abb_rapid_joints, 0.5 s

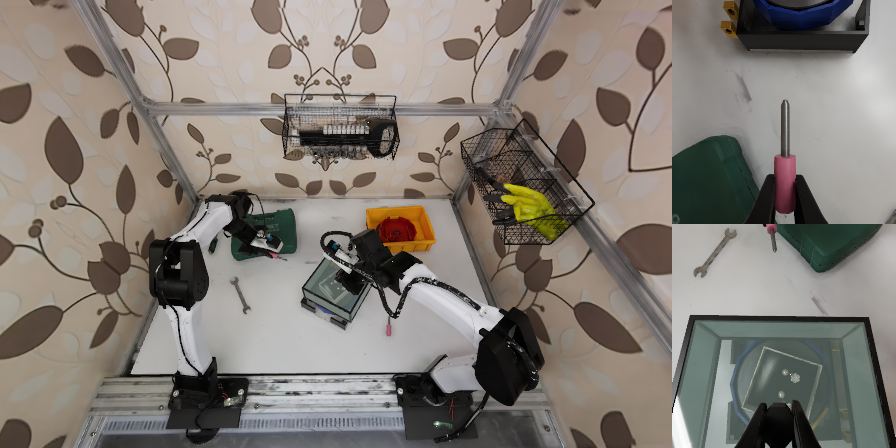R joints 36 79 60 -33 -15 -16, 268 -52 165, 31 56 -77, 85 -52 -3, 20. L joints -7 120 101 -73 32 111, 383 175 113, -9 -53 -85, -91 40 -14, 14. Camera -121 -35 885, 63 -1 -78, -1 -100 0
T_ROB_R: MoveAbsJ [36.2,79.4,59.6,-33.2,-14.9,-16.2], vmax, fine, tool0;
T_ROB_R: g_MoveTo 19.7;
T_ROB_L: MoveAbsJ [-6.7,119.8,100.6,-73.1,31.8,110.9], vmax, fine, tool0;
T_ROB_L: g_MoveTo 14.0;

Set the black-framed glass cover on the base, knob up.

T_ROB_R: MoveAbsJ [36.7,79.2,55.9,-24.5,-16.2,-16.9], vmax, fine, tool0;
T_ROB_R: g_MoveTo 7.9;
T_ROB_L: g_MoveTo 11.8;
